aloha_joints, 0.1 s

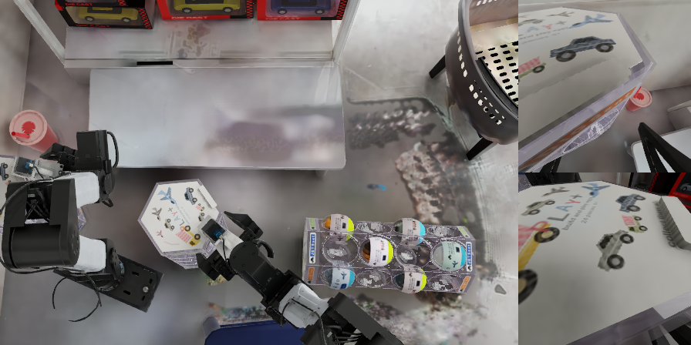R joints 71 117 45 40 1 0, 156 143 319, 28 80 -53, 94 -34 0, 93. L joints 26 89 17 1 -56 -67, 122 526 318, -20 83 -52, 97 22 -1, 94. Camera 49 -3 1544, 21 9 -97, 38 -92 0
[0.452, 1.548, 0.291, 0.025, -0.979, -1.165, 0.99, 1.245, 2.045, 0.787, 0.698, 0.012, 0.005, 0.99]

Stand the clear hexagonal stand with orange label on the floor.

[0.447, 1.546, 0.292, 0.012, -0.982, -1.168, 1.00, 1.245, 2.045, 0.787, 0.698, 0.012, 0.005, 1.00]
